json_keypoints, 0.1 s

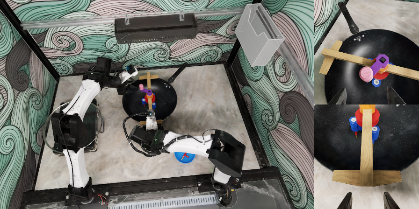R 270 -18 125, 76 0 -65, -1 -100 -1, 39. L 472 54 204, 22 -76 -61, -96 -26 -2, 51. Camera -116 -31 968, 52 -2 -86, -9 -100 -3
{"right": {"points": [178.9, -17.8, 203.6, 270.3, 11.1, 125.6, 269.7, -47.7, 125.3]}, "left": {"points": [445.1, 145.3, 276.3, 437.3, 44.4, 202.7, 506.0, 63.0, 204.4]}}

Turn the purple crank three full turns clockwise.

{"right": {"points": [179.4, -14.2, 207.1, 274.7, 12.9, 133.3, 273.1, -45.3, 132.9]}, "left": {"points": [445.6, 145.0, 272.2, 437.9, 44.6, 198.2, 505.1, 63.1, 198.9]}}
